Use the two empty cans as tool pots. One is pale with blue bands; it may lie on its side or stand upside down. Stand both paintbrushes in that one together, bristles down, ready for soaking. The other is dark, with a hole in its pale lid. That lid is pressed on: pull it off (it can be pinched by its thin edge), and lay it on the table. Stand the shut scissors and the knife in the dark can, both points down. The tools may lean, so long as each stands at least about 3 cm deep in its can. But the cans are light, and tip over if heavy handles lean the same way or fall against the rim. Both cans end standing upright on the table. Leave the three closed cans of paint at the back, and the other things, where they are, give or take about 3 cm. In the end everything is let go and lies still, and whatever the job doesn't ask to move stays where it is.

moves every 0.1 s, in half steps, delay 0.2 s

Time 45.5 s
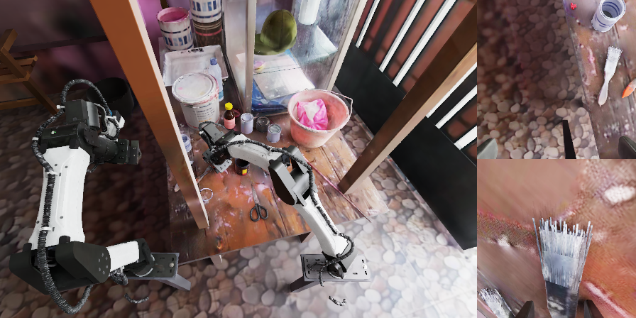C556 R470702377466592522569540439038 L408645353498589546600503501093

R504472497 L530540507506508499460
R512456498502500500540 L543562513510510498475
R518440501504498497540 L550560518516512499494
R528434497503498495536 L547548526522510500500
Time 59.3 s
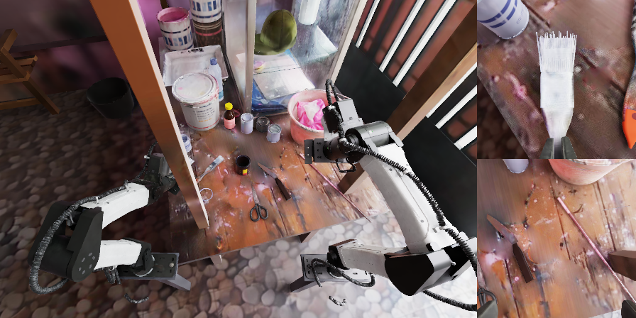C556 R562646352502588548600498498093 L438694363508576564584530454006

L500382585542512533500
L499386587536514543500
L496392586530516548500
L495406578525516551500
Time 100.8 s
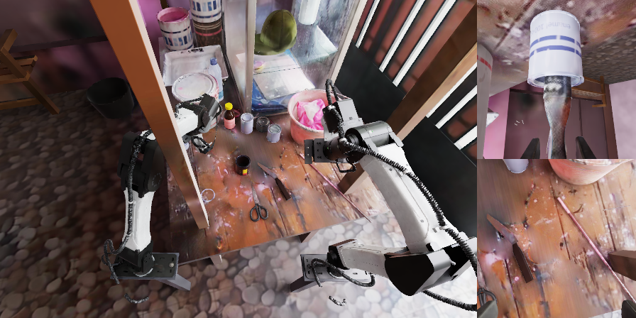C556 R562646352502588548600498498093 L439677401441568545440501420028

hold
R485516492498498502500 L509486494
R469530483495494505500 L518474487
R451548472489492506500 L526462473502498498500
R440550468489492508500 L527460459501496496500
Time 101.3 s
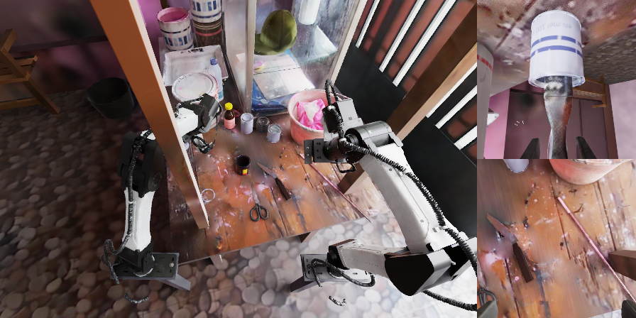C556 R559649350502589545600498500093 L440675401442568545440502420028

R440542472493494509500 L523462454501494496500
R441544474494496511500 L511458447504488489500
R438546472492498512500 L502452441509482484500
R436548472492498512500 L497448438515480479500
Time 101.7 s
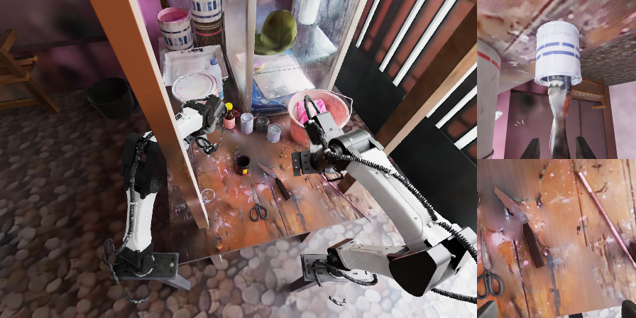C556 R551657345498593538600499506093 L444675397442569543442502419028

R432550471490498510500 L492448428516476477500
R432556469487498508500 L489458423516474473500
R434558471487498506500 L487468425514472473500
R434560469485498505500 L484472432514472473540
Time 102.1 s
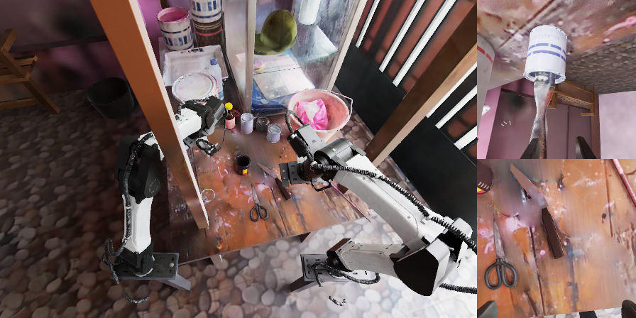C556 R542664340495594534599502510093 L444671390444572542450512414028

R434560469487498504500 L482472440514470473540
R434560469486500502500 L480470444514470473540
R435562466486500502500 L472468452513470471527
R435562464486500500500 L467468459511470472517
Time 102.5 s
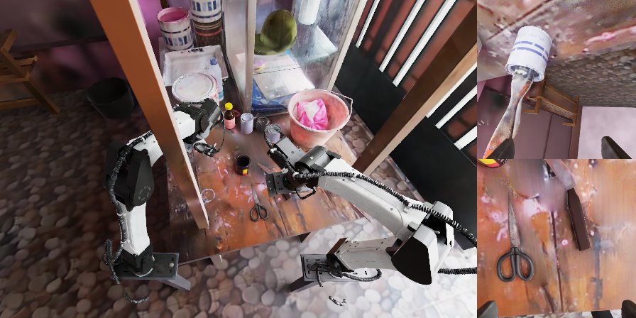C556 R531673334494596526599502515093 L443670383448576539466523409083

R437562464486500500500 L461470464512468474500
R439566466486500498500 L456470467513466471500
R443572465486500498500 L457472463513464471500
R455562471487500498500 L464472466512470474500
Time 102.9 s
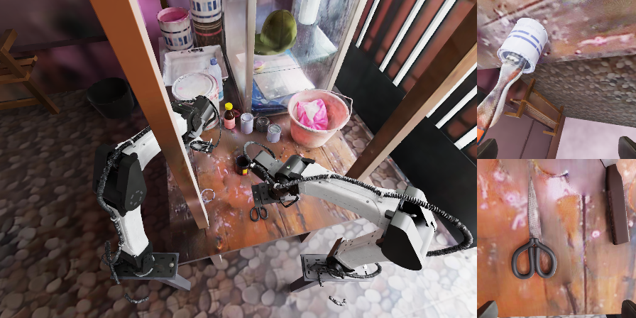C556 R522681330495598520599502517093 L439668381452580536480531407092

R468564477490500500500 L464468466513466471500
R475566482494502499500 L461470462515464469500
R485564486 L456468459514458465500
R490560490 L456466457516456463500
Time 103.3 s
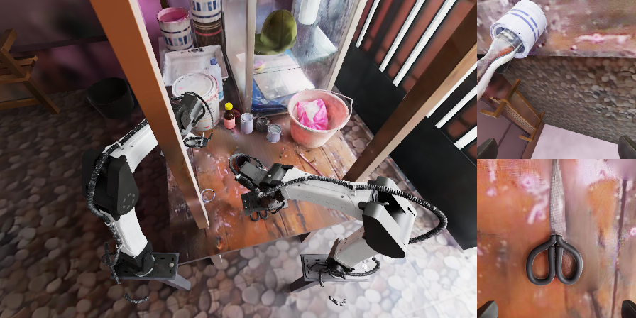C556 R516690327496599516598501518093 L434666379456583534499537407092

R495538495 L460466458518454462500
R495524495 L464470455518454462500
R497516494 L468470455518456462500
R503514491 L470470454518456462500
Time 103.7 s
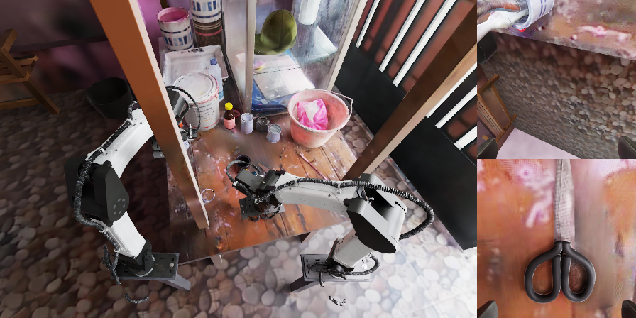C556 R514696327495599516598502518093 L425662375463588531529543414093

R504514489 L472470454518454460500
R506516489493500497500 L474470454518454460500
R506514489495500497500 L478472453518454460500
R505510491 L480472453518456462500
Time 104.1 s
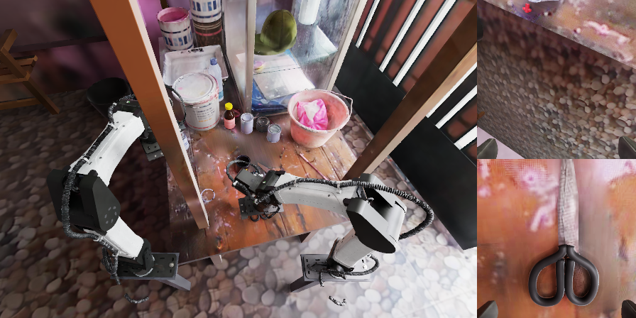C556 R514696327495599516598502517093 L420659372470590531551543425093

R501504494 L482472454518456462500
L484472454520454460500
L486472454520454460500
L488472455520454460500
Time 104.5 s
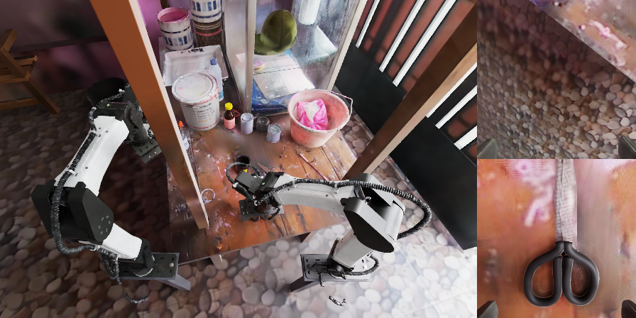C556 R515698325496599515598501517093 L415656367478592532572538442093

L491470457520456460500
L493472457520456460500
L497472456520456460500
L499474458520460462500
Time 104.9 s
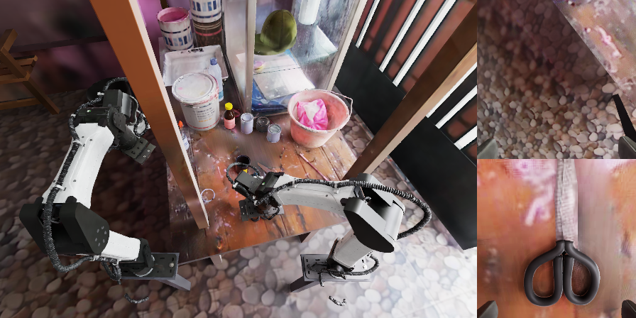C556 R515698325496599515598501517093 L411652362486592536590527466093

L504478467515470469500
L505480471514474473500
L508482474514478475500
L505482473514478475500
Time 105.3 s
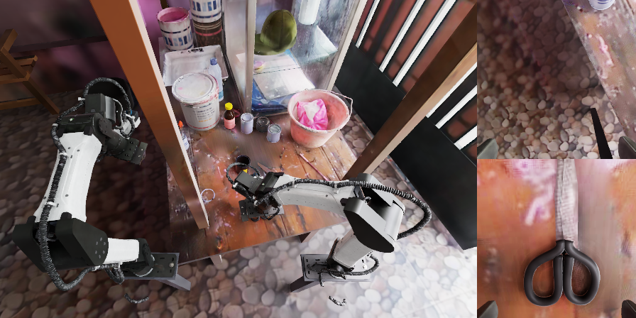C556 R515698325496599515598501518093 L409650359491592539597517481093

L505480473514480477500
L506478477515480479500
L506480475513480480500
L507484479511484482500
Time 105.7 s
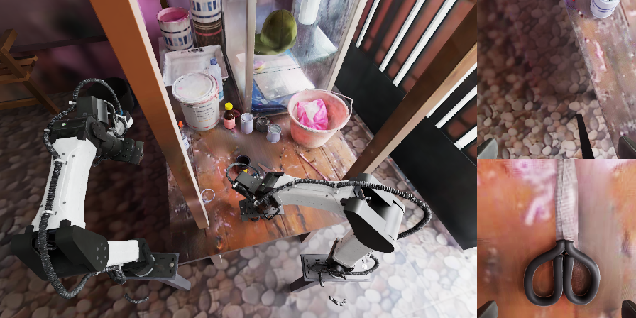C556 R515698325496599515598501518093 L408648356495591542599510492093

L507486483510488486500
L510490486509494490500
L510490486507496493500
L508490486507498495500
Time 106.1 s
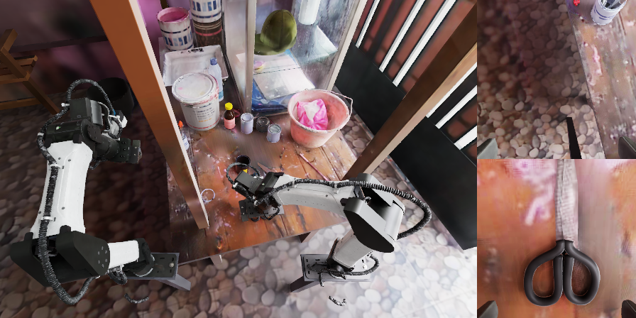C556 R515698325496599515598501518093 L407647355496590543600505499093

L508488486507498495500
L506490489508498497500
L503494495
hold
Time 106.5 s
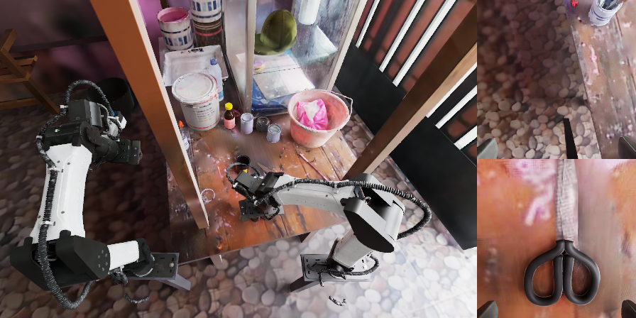C556 R515698325496599515598501518093 L408646353498589546600503500093

L499500504
L499500504
L499500504
L499500504
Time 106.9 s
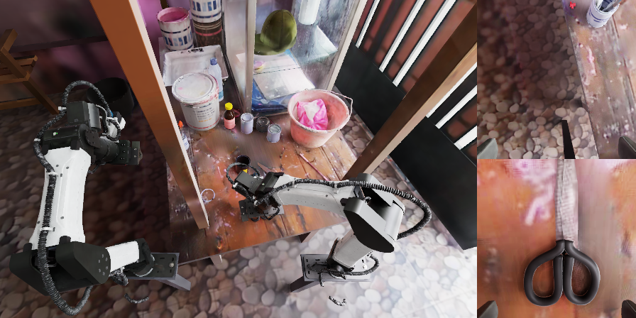C556 R515698325496599515598501518093 L409646353498589546600502500093

L499500504
L499500504
L499500504
L499500504
L499500504
L499500504
L499500504
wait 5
R500504502
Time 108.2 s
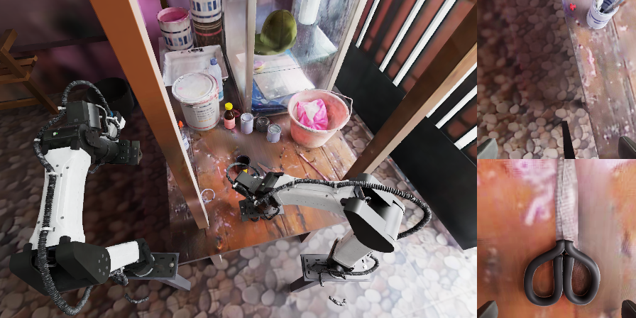C556 R515698325496599515598501518093 L409646353498589546600502500093

R500508502
R501516504
R501522504
R501518504
R499516506
R497514509
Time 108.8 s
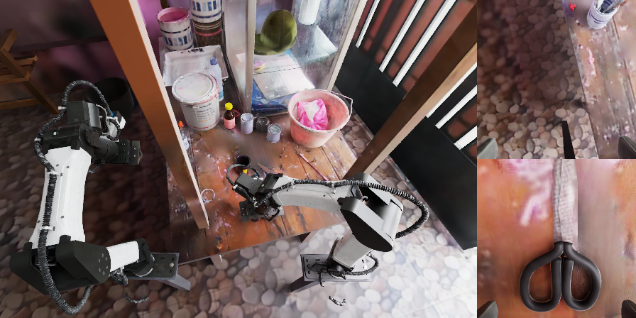C556 R515701325497599514598500518093 L409646353498589546600502500093

R497516509
R499518508
R501516508
R499510508
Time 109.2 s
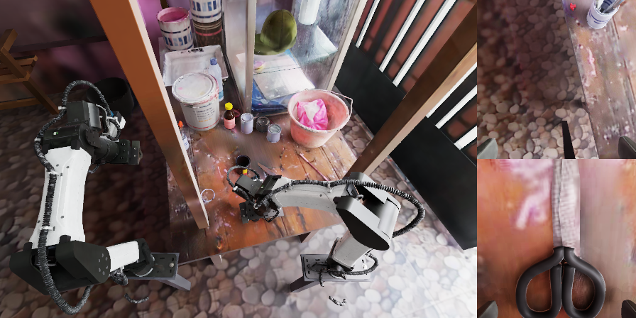C556 R515703325497599514598500518093 L409646353498589546600502500093

R499506506
R499502506500500502494
R501502506500500502494
R501502506498500500488
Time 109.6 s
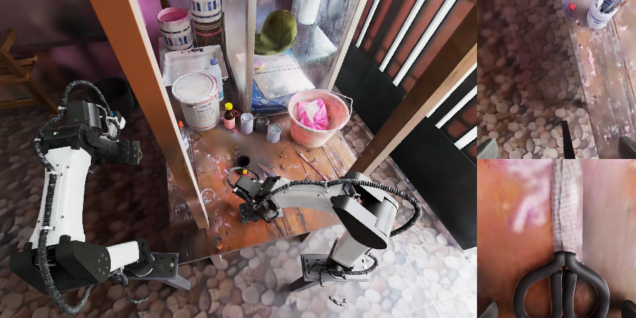C556 R515704325496599515598501518089 L409646353498589546600502500093

R501502504498500500488
R501500504498500500488
R498500502498500500488
R496500501498500502488
